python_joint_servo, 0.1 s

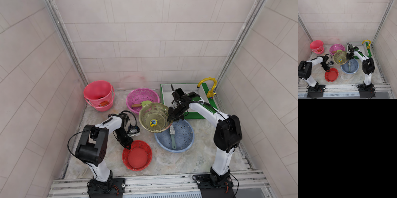R joints 24 109 94 -66 -24 33, 334 -78 144, -3 43 -90, 13 90 42, 15. L joints -15 99 57 -62 20 35, 201 189 42, -32 -27 -91, 67 61 -42, 3. Camera -126 82 909, 65 -3 -76, -4 -100 1
right.servo_j([0.421, 1.901, 1.647, -1.144, -0.421, 0.576])
right.gripper.move(0.015)
left.servo_j([-0.261, 1.722, 0.989, -1.089, 0.355, 0.603])
left.gripper.move(0.003)

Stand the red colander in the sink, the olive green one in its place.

right.gripper.move(0.000)
left.servo_j([-0.236, 1.666, 1.044, -1.197, 0.358, 0.596])
left.gripper.move(0.000)
